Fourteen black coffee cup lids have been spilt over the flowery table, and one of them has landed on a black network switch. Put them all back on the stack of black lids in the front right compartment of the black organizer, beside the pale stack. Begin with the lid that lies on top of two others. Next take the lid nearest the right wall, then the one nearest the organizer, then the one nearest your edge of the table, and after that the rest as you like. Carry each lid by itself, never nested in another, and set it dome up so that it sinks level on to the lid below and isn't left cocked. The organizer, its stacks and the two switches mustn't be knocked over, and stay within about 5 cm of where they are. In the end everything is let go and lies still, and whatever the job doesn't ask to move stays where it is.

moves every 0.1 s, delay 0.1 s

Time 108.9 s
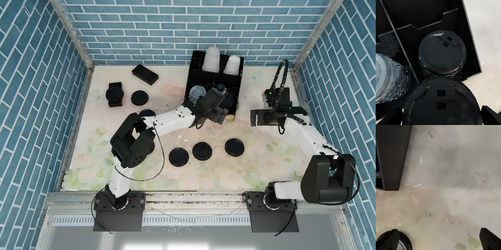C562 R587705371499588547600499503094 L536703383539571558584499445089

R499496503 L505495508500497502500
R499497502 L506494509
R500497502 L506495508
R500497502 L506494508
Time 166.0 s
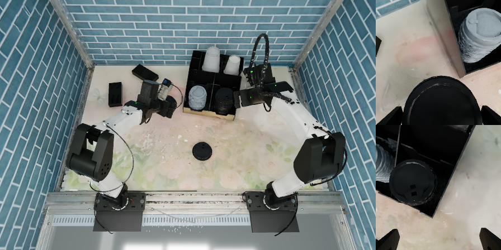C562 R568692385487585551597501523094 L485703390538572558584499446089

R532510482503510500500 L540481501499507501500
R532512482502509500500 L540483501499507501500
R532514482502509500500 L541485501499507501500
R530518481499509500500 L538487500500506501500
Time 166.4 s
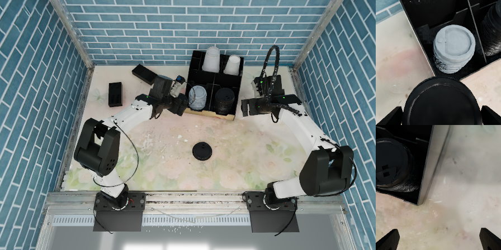C562 R576697379492585551599501515094 L497699391543572555580499439089

R528522480497508500500 L536488500500505501500
R522520484496507500500 L528489500500504501500
R515512490498504500500 L531489501500505501500
R507503497 L535488502500506501500
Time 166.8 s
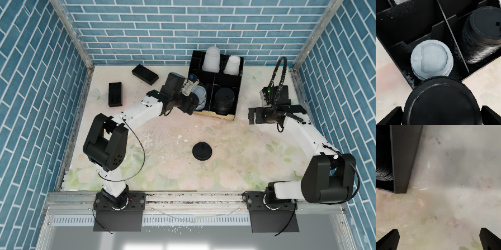C562 R585705371497588547600501506094 L509698391547572551575499433089

R503498500 L542488501500507501500
R503498500 L545489500500508501500
R503498499 L541491499500507501500
R503499499 L535493499500506501500
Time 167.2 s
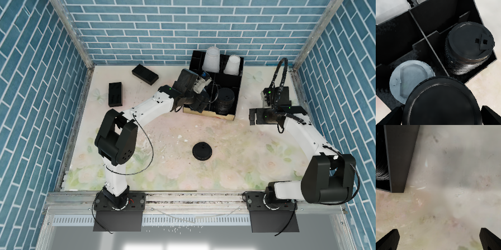C562 R585704372497588548600501505094 L521696392550572547570499428089

R502499499 L528494498500505501500
L518493498500504501500
L516492498501503501500
L515492498501503500500
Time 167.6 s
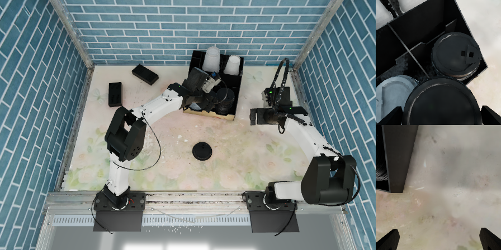C562 R586704372497587549600501505094 L529696393552573545567498425089

L517492498501504500500
L517493497501504500500
L516492497501504500500
L515492497501504500500
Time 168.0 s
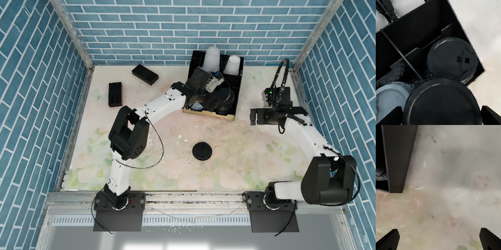C562 R586704372497587549600501505094 L532697393553573544565498424089

L515491497501504500500
L514492496501504500500
L511492496501503500500
L509493495
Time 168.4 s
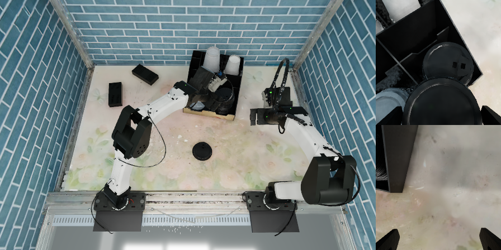C562 R586704372497587549600500505094 L535696393553573543564499423089

L507492496
L507492497
L506491497
L506491497
L506493497
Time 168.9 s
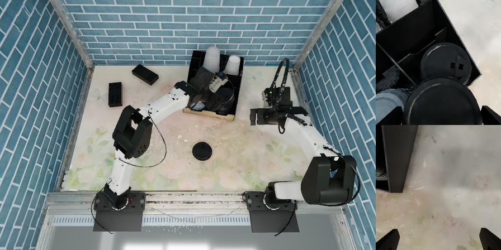C562 R586704372497587549600500505094 L536696393554573543563499422089

L503496498
L501499499
hold
hold
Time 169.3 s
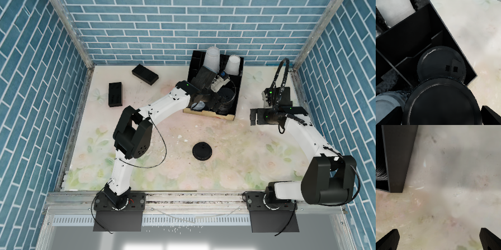C562 R586704372497587549600500505094 L537695392554572542562499422089

hold
L505507503497499503500
L510515506493499506500
L520513514496499504500
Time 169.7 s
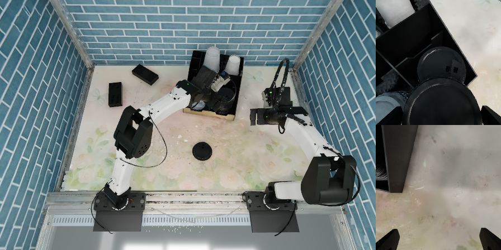C562 R586704372497587549600500505094 L538695393554573542562499421089

L524511517499499502500
L523506517501499500500
L522502517503499498500
L519503517503499497500
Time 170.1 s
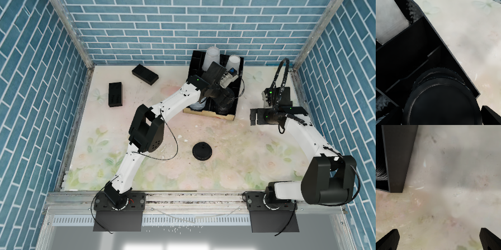C562 R586704372497587549600500505094 L549697400555573541560499420089

L509510509
L501517502498498501500
L498514499498498502500
L499510500
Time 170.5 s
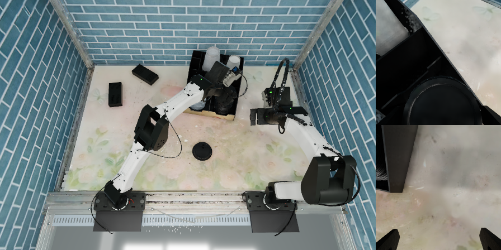C562 R586704372497587549600500505094 L551698402556572542560499420089

L499510500
L499510500
L499509500
L499508500
